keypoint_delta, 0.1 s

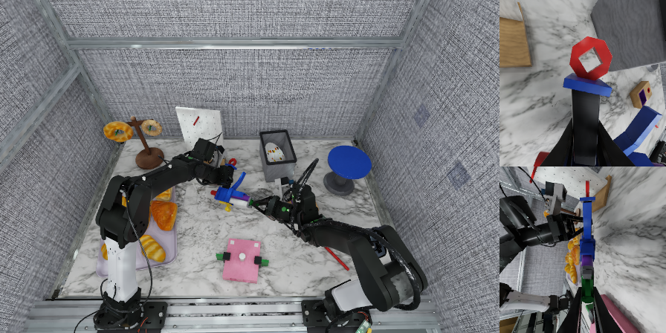R 26 747 435, -82 35 45, 45 88 13, 14. L -84 790 569, 52 80 32, 85 -45 -26, 25. Camera 878, 0 78 63, 100 0 0

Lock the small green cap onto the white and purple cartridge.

R500500500508513503495488500 L499500501475512508518488495
